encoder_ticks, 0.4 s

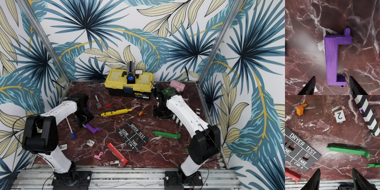R joints 25 94 87 -77 3 25, 289 -181 179, 9 0 -100, -2 -100 0, 51. L joints -3 100 66 -55 -1 -55, 306 289 56, 1 2 -100, 78 -62 -1, 55. Camera -109 -63 898, 62 -1 -79, 0 -100 2
2329,3115,3039,1169,2082,2338,51,2011,3184,2799,1423,2038,1419,55

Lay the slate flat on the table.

2329,3115,3039,1169,2082,2338,51,2017,3198,2780,1452,2049,1416,56
